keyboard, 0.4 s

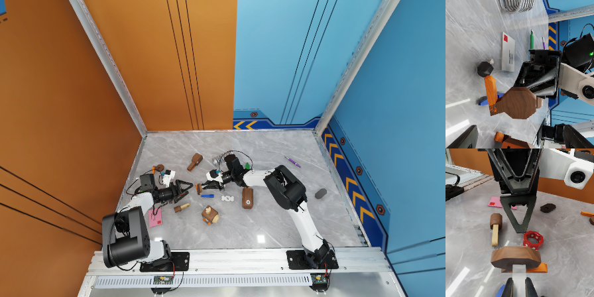R -102 826 422, -93 23 -30, -33 -10 94, 12. L -176 794 393, 83 37 41, 41 -91 -1, 80. Camera 892, -1 78 63, 100 2 0

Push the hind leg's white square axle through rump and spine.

R> f1 w1 x12 L> a1 f1 w1
